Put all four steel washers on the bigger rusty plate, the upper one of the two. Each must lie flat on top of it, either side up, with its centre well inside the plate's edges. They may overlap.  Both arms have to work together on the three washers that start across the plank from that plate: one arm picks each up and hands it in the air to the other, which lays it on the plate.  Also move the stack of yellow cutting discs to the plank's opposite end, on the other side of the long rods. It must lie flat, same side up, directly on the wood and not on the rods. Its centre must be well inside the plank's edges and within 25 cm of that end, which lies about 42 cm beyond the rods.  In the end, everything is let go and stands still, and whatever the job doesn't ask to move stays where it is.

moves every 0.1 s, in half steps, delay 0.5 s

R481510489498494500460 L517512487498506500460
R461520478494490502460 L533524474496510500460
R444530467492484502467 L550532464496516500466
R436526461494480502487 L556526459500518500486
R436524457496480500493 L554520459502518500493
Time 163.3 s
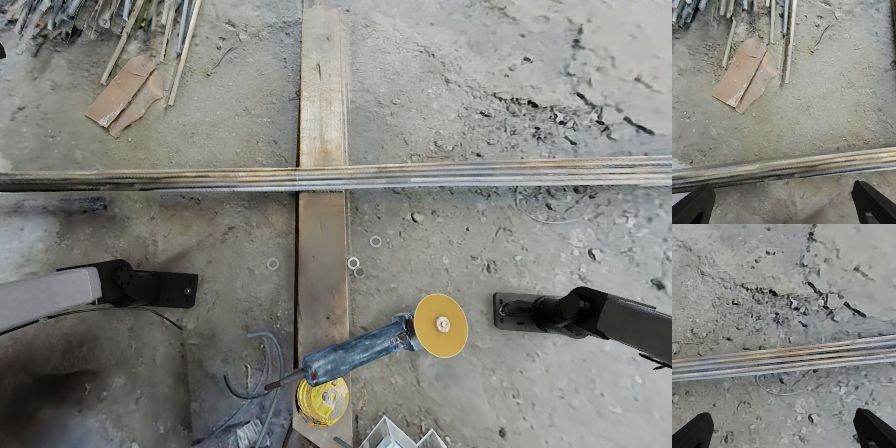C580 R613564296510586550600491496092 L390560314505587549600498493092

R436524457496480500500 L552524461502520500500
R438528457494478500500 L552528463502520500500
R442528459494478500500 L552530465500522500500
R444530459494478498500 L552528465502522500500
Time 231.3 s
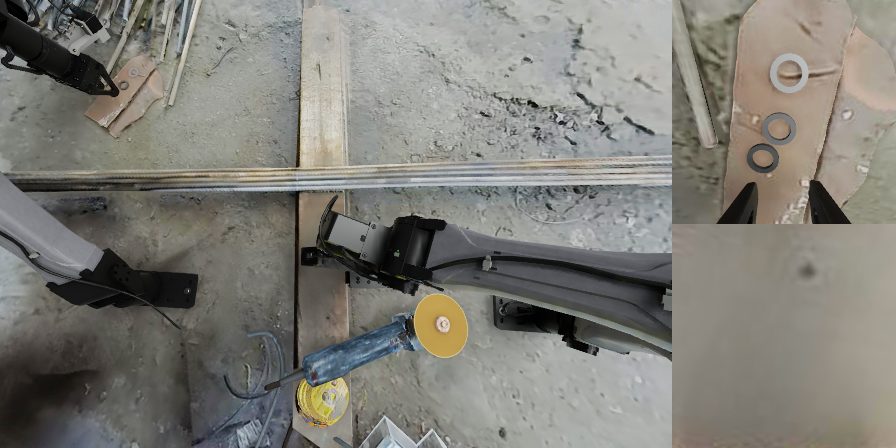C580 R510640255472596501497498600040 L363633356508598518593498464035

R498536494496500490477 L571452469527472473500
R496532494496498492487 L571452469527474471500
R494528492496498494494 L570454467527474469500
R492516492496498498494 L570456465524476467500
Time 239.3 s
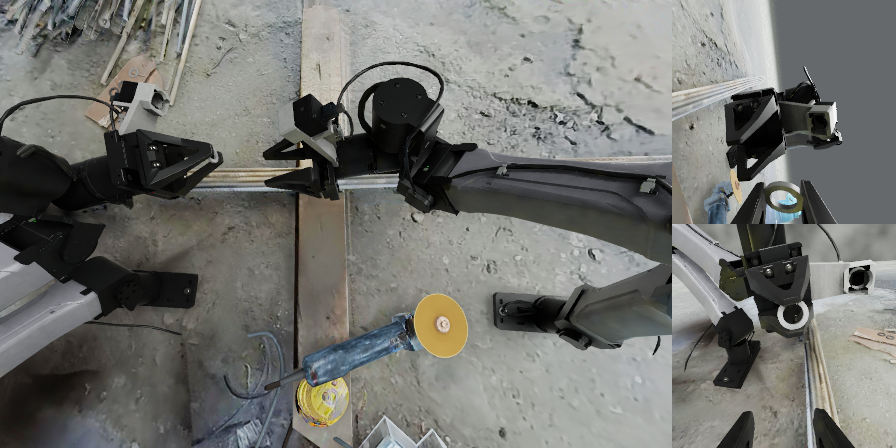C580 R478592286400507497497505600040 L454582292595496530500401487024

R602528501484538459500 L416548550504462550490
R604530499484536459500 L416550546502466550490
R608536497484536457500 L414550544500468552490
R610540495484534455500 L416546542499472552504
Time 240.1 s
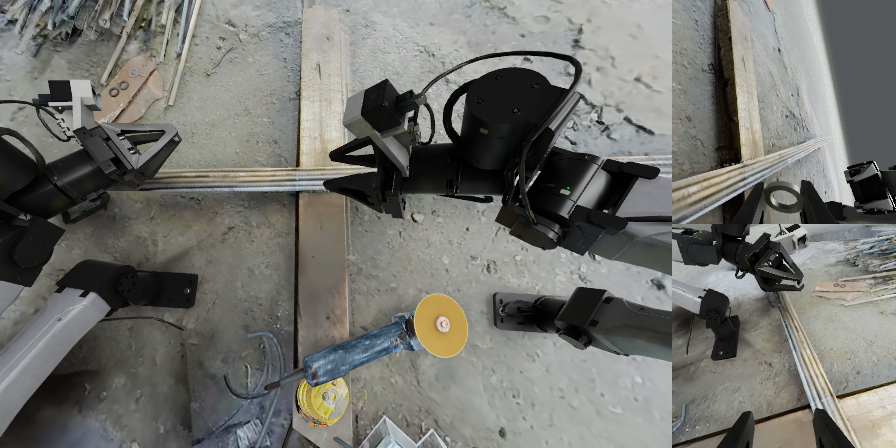C580 R500587281407531519524512596040 L432593305573523564539409488024

R612512491494530456500 L414542534489490555504
R612508489496528456500 L413544532487494555500
R612508489498526456500 L413542530483498553490
R609508487498524454500 L415540528481500553490
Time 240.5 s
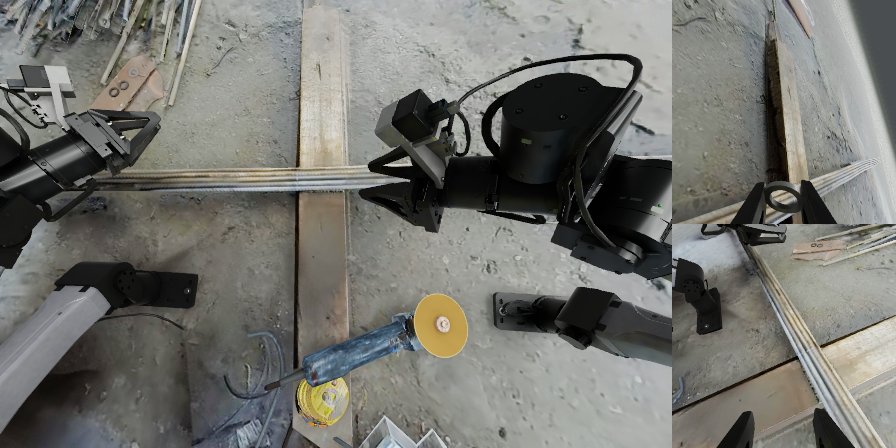C580 R513589278418550527538512592040 L420597312558538572560420494024

R601510487498522454500 L415540526478504551490
R594508487500518454500 L415544522476506549504
R574506490500514464500 L413544520472510547500
R556506491501510474500 L415544518470512547490
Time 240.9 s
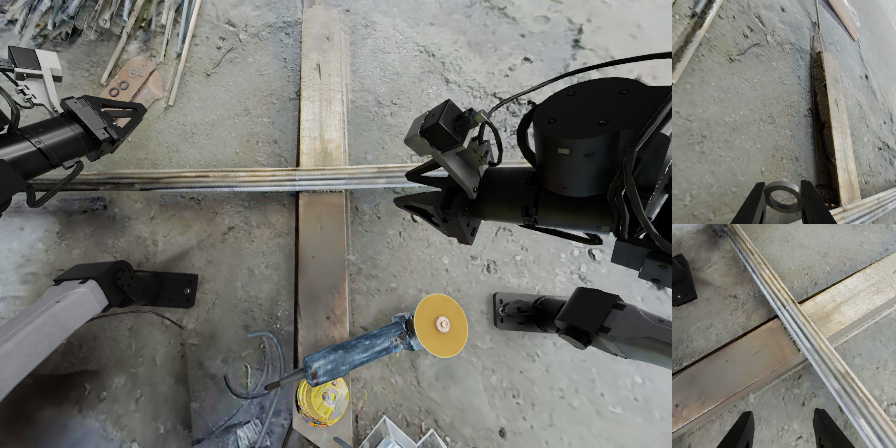C580 R525590275432565533549508587040 L409602319543554573577437501024

R542506494501506482500 L417544516468516546490
R532506496503506488500 L418544512466518544490
R526502499504504490500 L416546510462522540504
R524500499504504492500 L416548508460524538500
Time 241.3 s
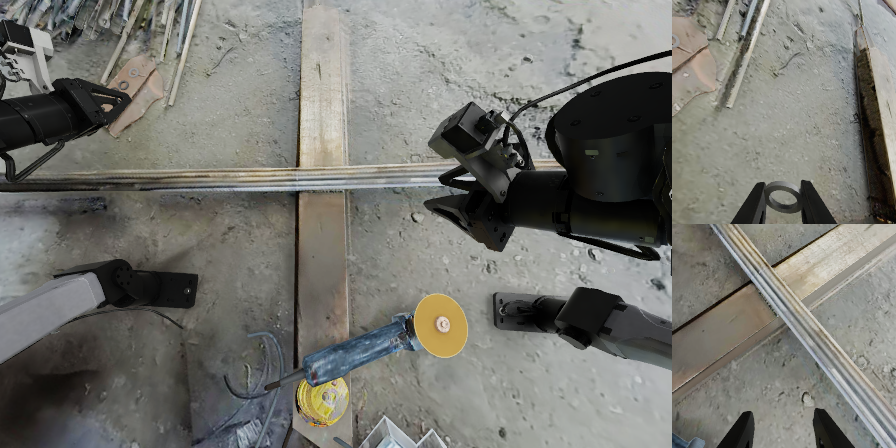C580 R535589274447577536557500582040 L398604327530567568590456503024

R524500499504504492500 L416548504458526536490
R524498501504504494500 L420550498456528534490
R522498501504504494500 L422548496453532530490
R522498501504504494500 L422550492451532528504
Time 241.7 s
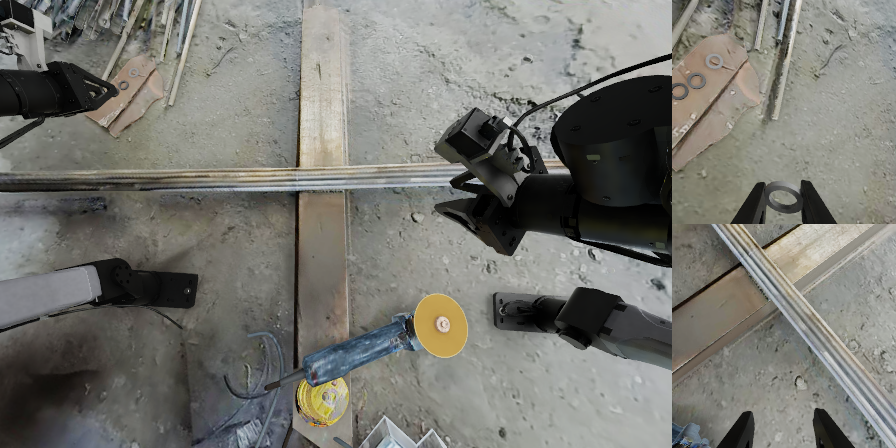C580 R538590273453580537558497582040 L386608336518579558598478499024

R522498501504504494500 L421552490447536525500
R522498501504504494500 L425556484445536523490
R522498501504504494500 L431564477443540519490
R520498499504504494500 L438574469441542515490
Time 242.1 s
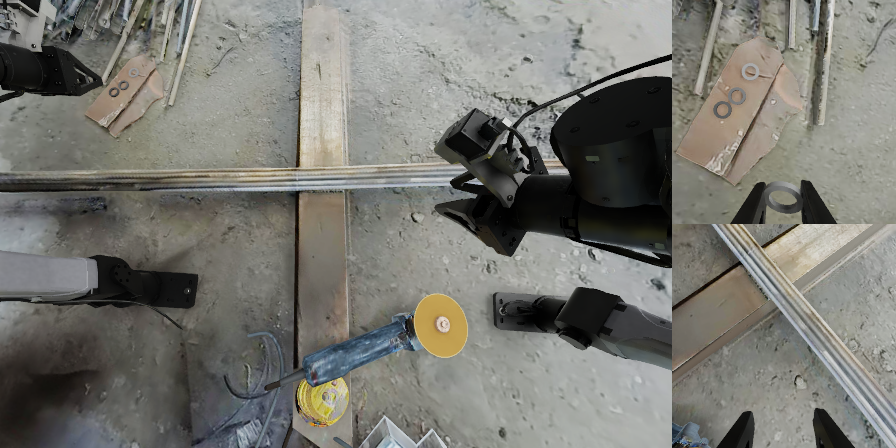C580 R539590273453580537558497582040 L376611343511587548599493490024

R516496499504504496500 L452586458446536507504
R512494499 L466590452454528500500
R508494500 L479572443462518496490
R506494498 L486562449472508493490
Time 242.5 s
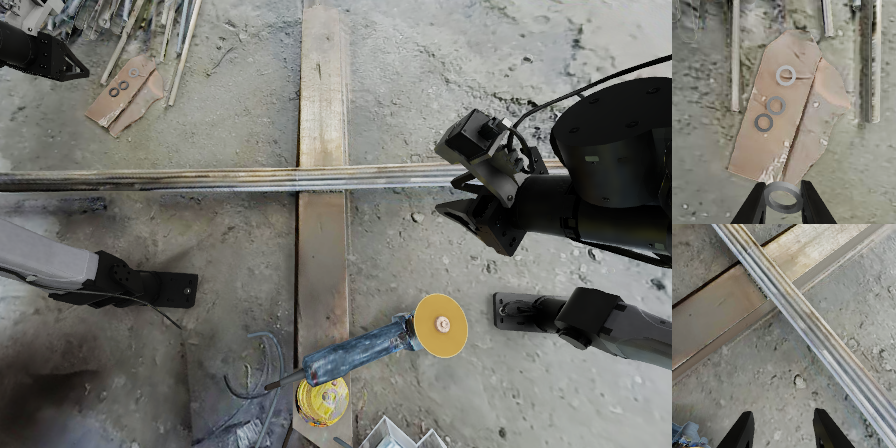C580 R539590273454581537558496581040 L364615352504594534596505474024

R504492498 L490552454480502491504
R504492498 L492554458483500489500
R504492498 L496562458483498487490
R502492498 L500560460483498487490
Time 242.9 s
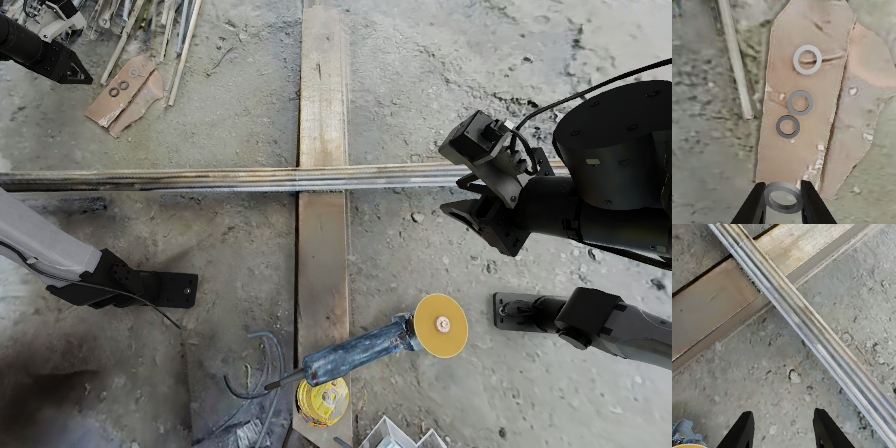C580 R541590273457582538559494580040 L358626355502598519590506457024

R502492498 L502558464483498489504
R502494498 L502554466485498489500
R502494498 L502554466485498489490
R502494498 L502556464485498489490
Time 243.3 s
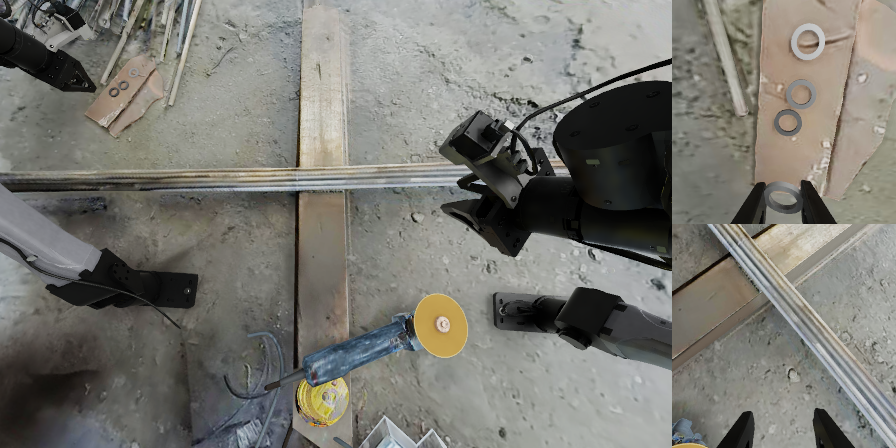C580 R541591273457582538559494580040 L356630354504599516589504455024

R502496498 L502558464483498489504
R500496498 L502552462483498489500
R500496498 L502546464483498489490
R500496500 L502540462483498489490
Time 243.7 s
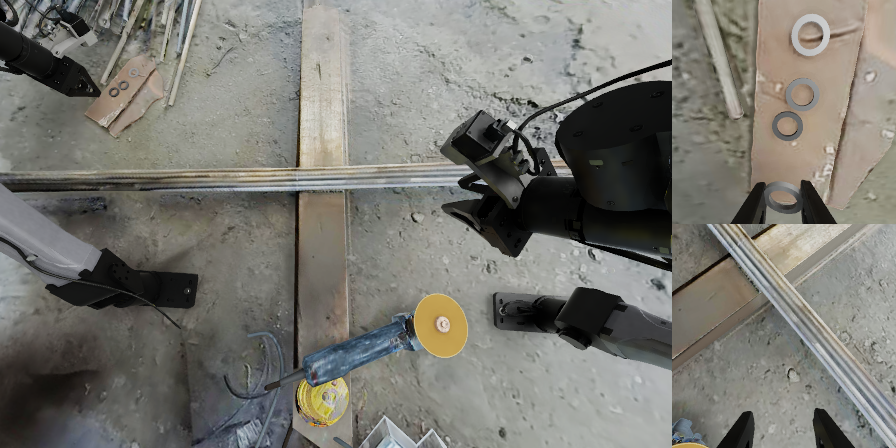C580 R541590273457582539559493580040 L356632354504599516589503455024

R500496500 L502538462483498489504
R500496498 L502538462484498491500
R500496498 L502538462484498491490
R500496498 L502538462484498491490
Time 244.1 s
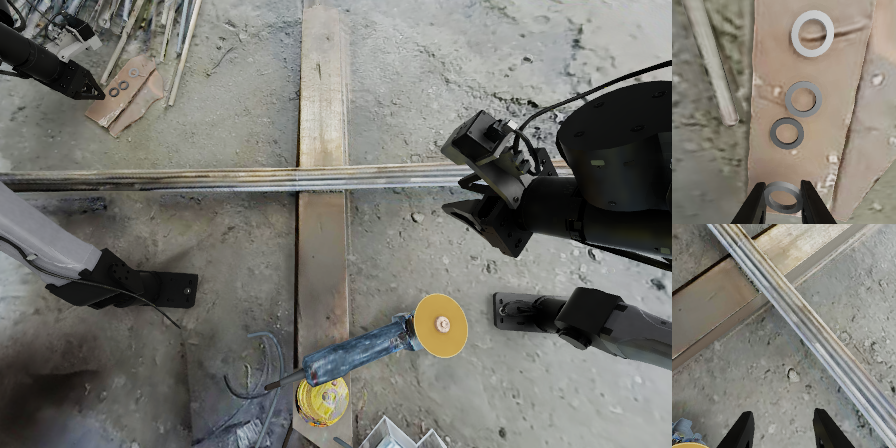C580 R541590273457582539559493580040 L356635354505599516589503455024

R500496498 L504538460483498489504
R500496498 L504538460483498489500
R500496500 L504534464484500491490
L505526470486500493490
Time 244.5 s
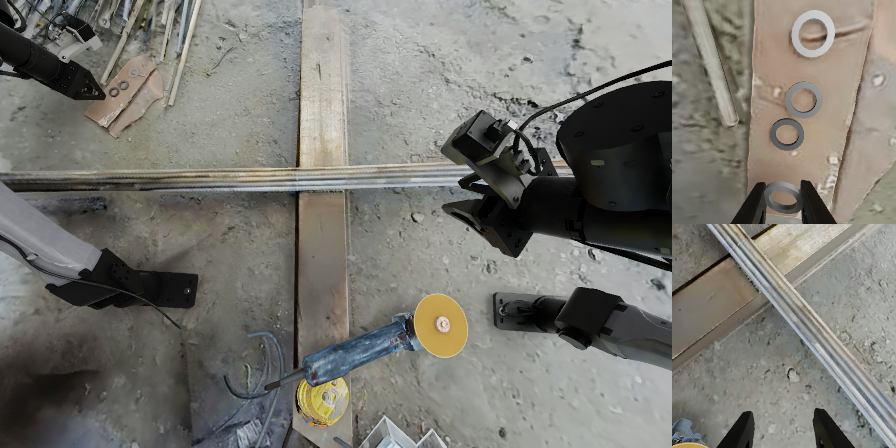C580 R541590273457582539559493580040 L356635354505599516589503455024

L505524470488500493504
L505522472488500493500
L505522472488500493490
L505522472488500493490
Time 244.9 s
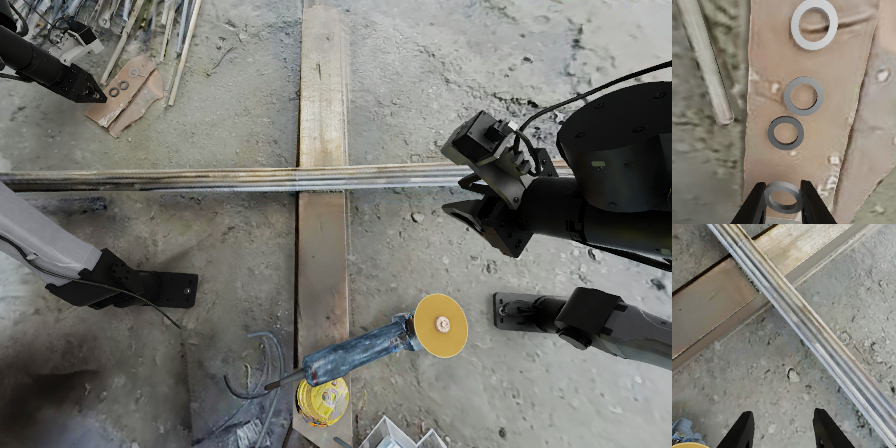C580 R541590273457581539559493580040 L356637353506599515590501456024

L505522472488500493504
L505522472488500493500
L505522472488500493490
L505522472488500493490
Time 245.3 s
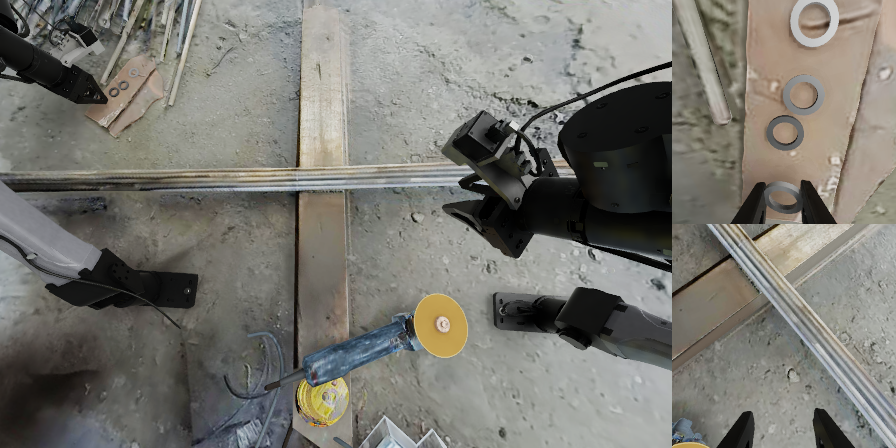C580 R541590273457581539559493580040 L356637353506599514590501456024

L505520474490500492504
L507514478490500494500
L507506482492500496490
L507502486494500496490
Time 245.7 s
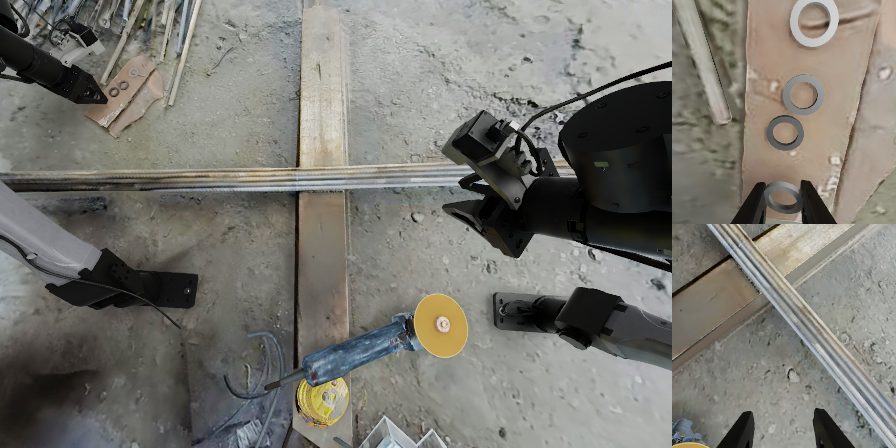C580 R541590273457581539559493580040 L356637353506599514590501456024

L507502486494500496504
L507502486494500496500
L507502486494500498490
L507506486494500498490
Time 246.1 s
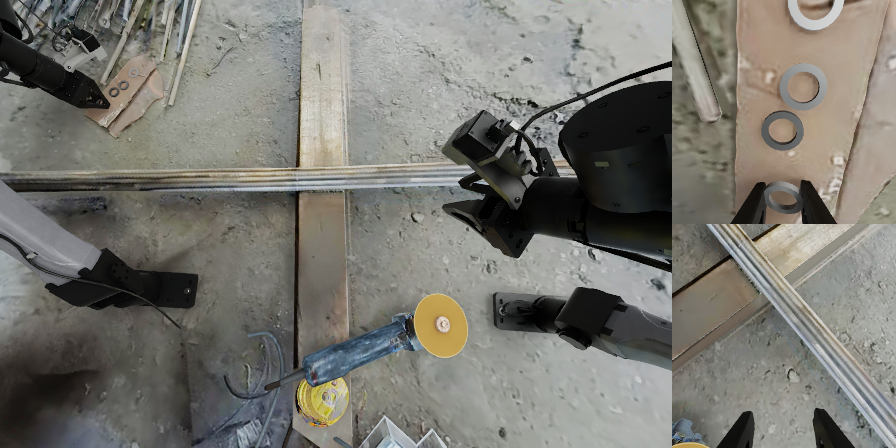C580 R541590273456581539559493580040 L356640351508599512590499456024

L507508488494500498504
L506508490496500498514
L504506492496500498512
L504502492496500498508
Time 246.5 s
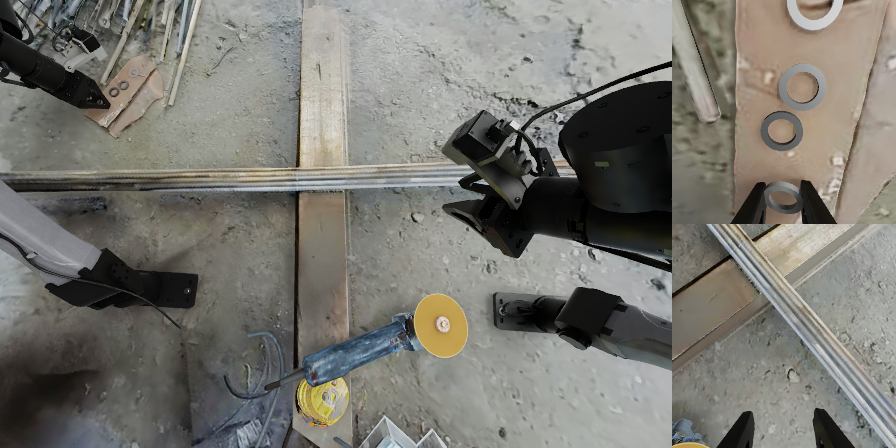C580 R541590273456581539559493580040 L356640351508599512590498456024

L504498496
L504470494498498498500
L506444494496496500500
L521408475494484500500
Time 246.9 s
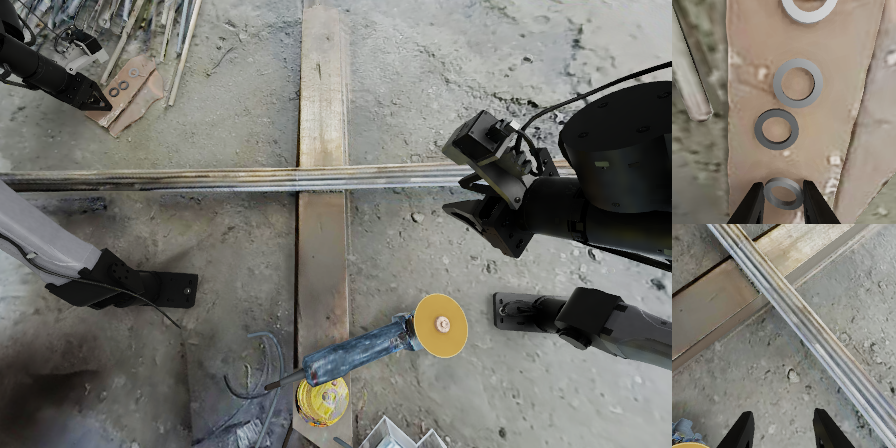C580 R541590273456581539559493580040 L356641350508599511590497456031

L534374464496474502500
L557360439496468504500
L550378450500474506500
L565392435496474508500
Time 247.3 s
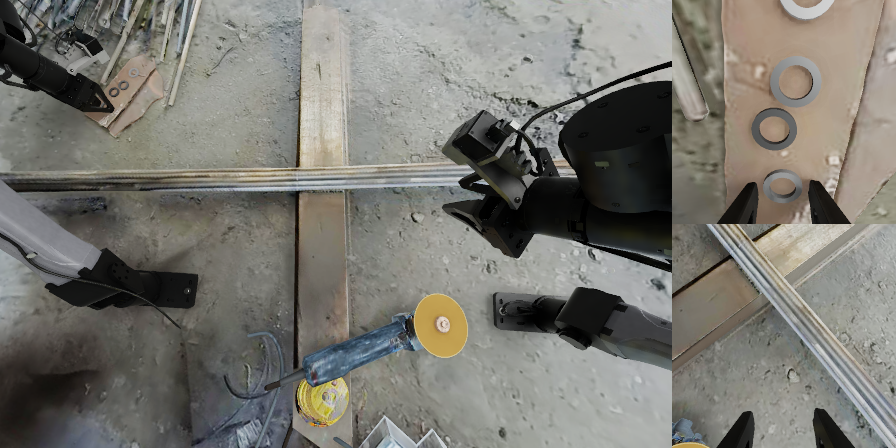C580 R541590273456581539559493580040 L356641350509599510590496456035

L568406423492472508500
L579404402488468509500
L583388400492470510540
L581382400497470512540
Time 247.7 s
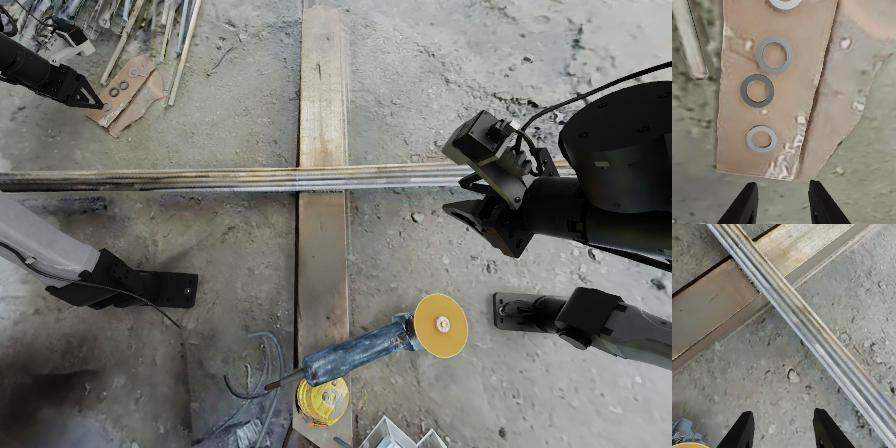C580 R541590273456581539559493580040 L360629344510599508593494465035

L579386396495470512538
L579394390493472512518
L577402388495474512510
L573408386499476512500
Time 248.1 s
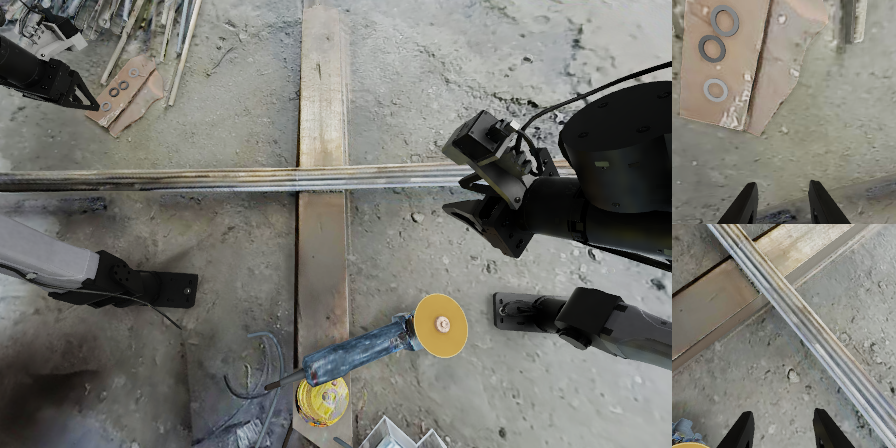C580 R541590273456581539559493580040 L371617334508600506597494475044

L563420395509480512500
L553434403515482511500
L538450420516484509500
L537458428518486507500
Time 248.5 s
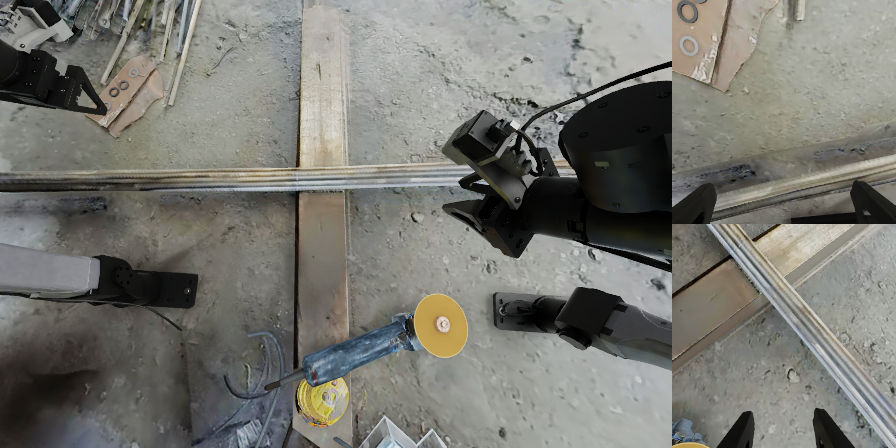C580 R541590273456581539559493580040 L386599320504600507599497485091

L539462432522490505500
L535466438522492505500
L537468434524496501500
L537472434524500499500
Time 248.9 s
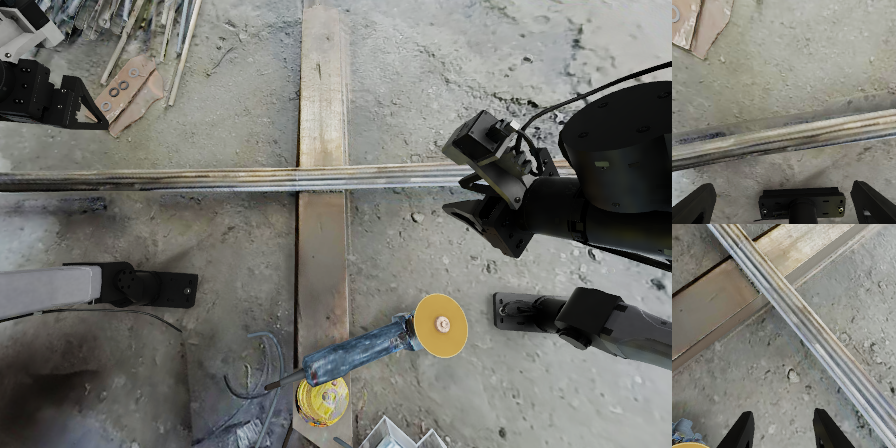C580 R541590273456581539559493580040 L397589308502599512599499488091

L535478440520500499500
L535480440520504497500
L537486440518508495500
L531490444518508493500
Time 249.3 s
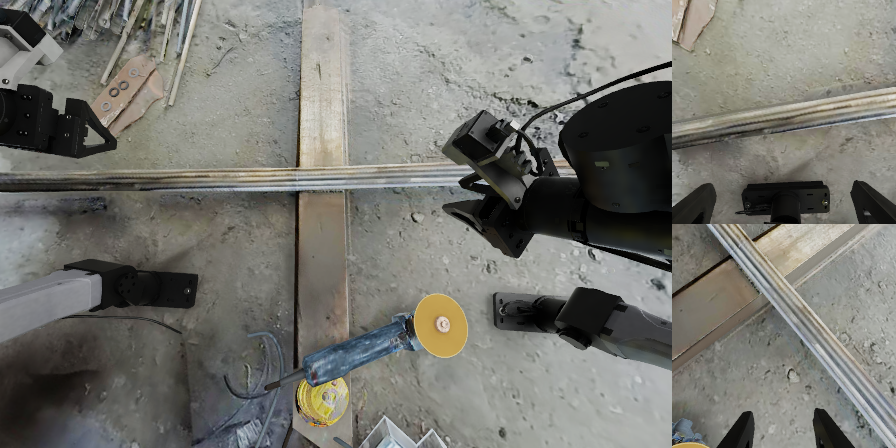C580 R541590273456581539559493580040 L405585298503598520599500487091

L533490442516512491500
L535490442514516491500
L534492448512516493500
L534494448510516494500
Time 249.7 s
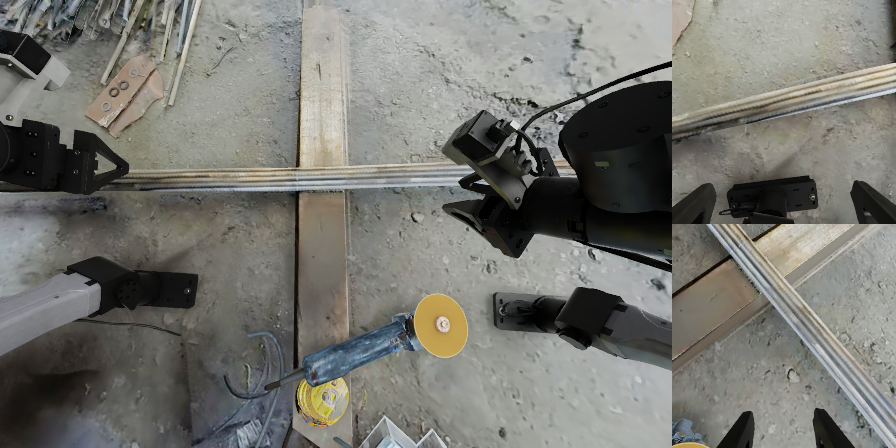C580 R541590273456581539559493580040 L414582289508596527598497479091

L536496448508516494500
L532494452508514494500
L534494454508514494500
L536494452506514496500
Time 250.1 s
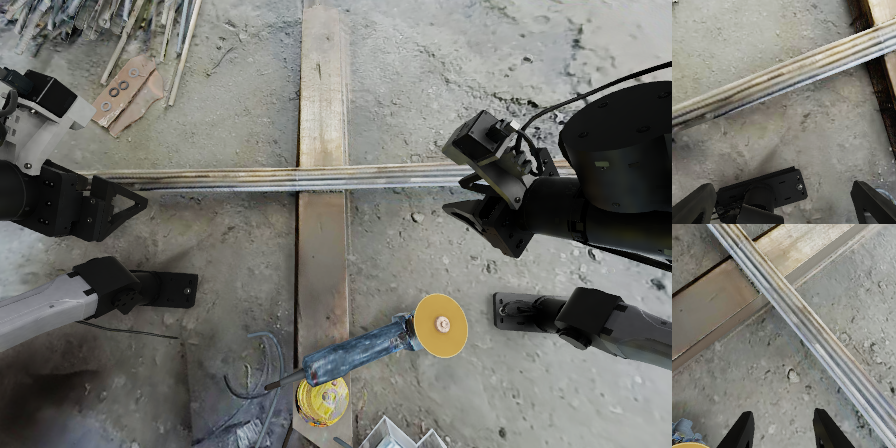C580 R541590273456581539559493580040 L423582278518594528593494464091

L534494458506512496500
L538494458506508498500
L544492458506506500500
L544488462506504498500
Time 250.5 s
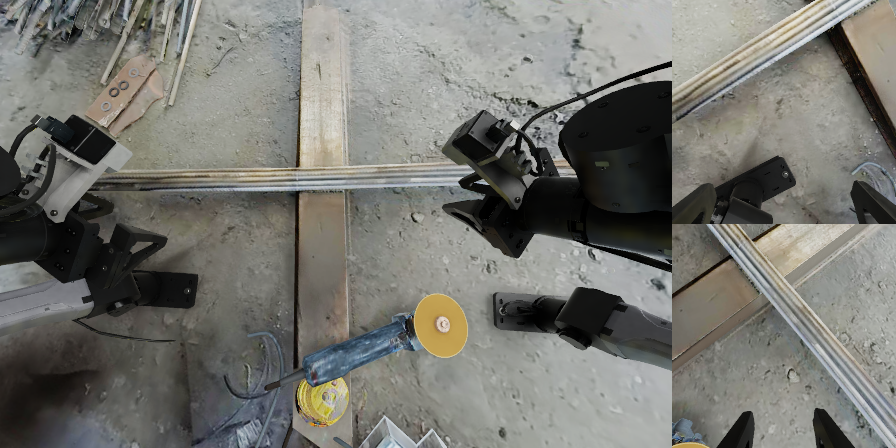C580 R541590273456581539559493580040 L431583268524594523585491448091

L548482462508500494500
L554478459510496492500
L552474463510496490500
L556476461510492490500
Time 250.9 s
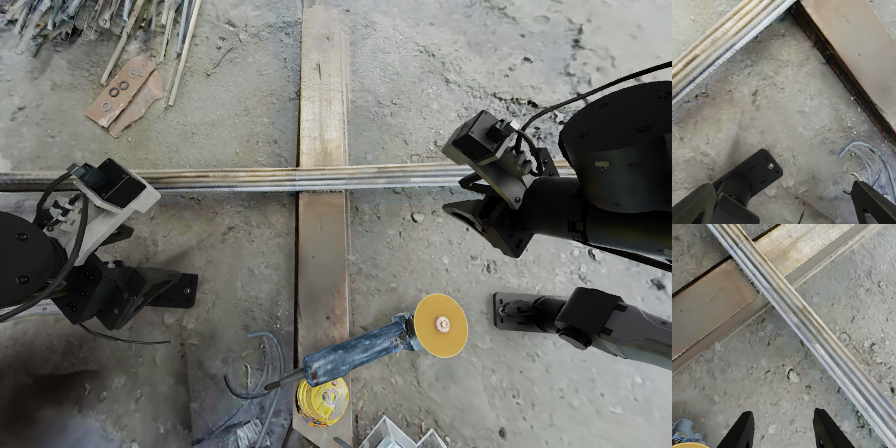C580 R541590273456581539559493580040 L439585257525595517576492435091

L558478459510490490500
L556478461509490488500
L558478459509486486500
L562478457509484484500
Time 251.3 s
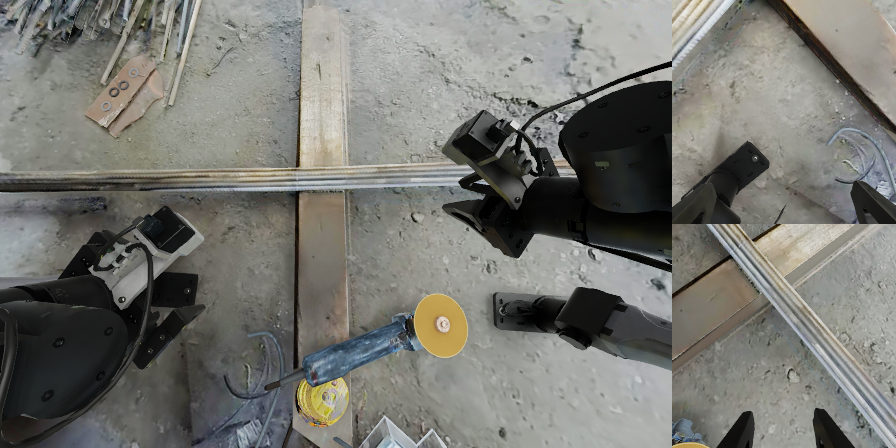C580 R541590273456581539559493580040 L446587249520597515572496431091

L558476459509484482500
L562478457509482480500
L564478455507480478500
L562476457507482478500
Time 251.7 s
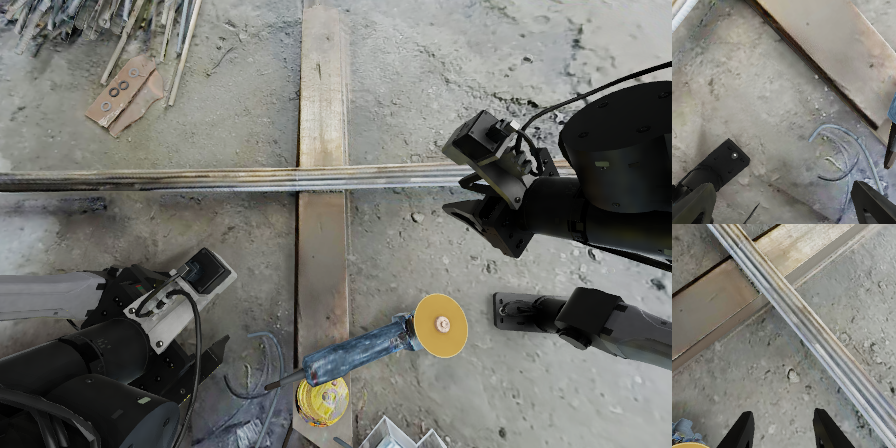C580 R541590273456581539559493580040 L454587240517597516572499430091

L566478453505478476500
L570478451505476474500
L564476453505478474500
L566478451503476472500
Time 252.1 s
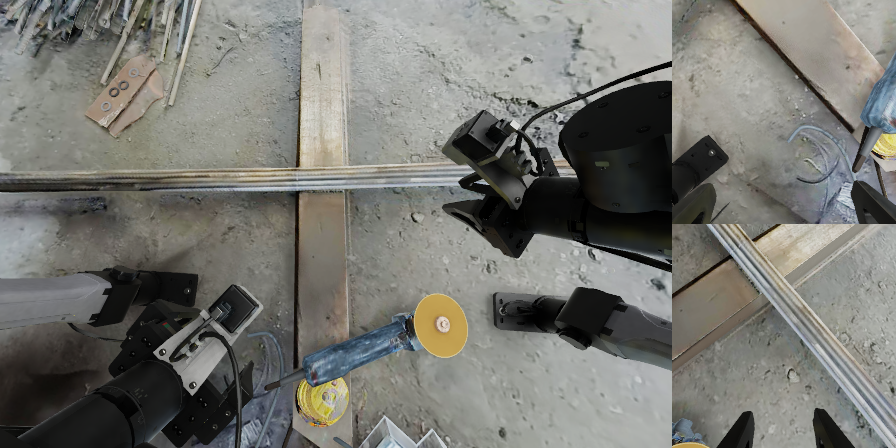C580 R541590273456581539559493580040 L462588232516597518574500433091

L568478449503474470500
L564476453503476470500
L566484449503474470500
L568488447501472470500
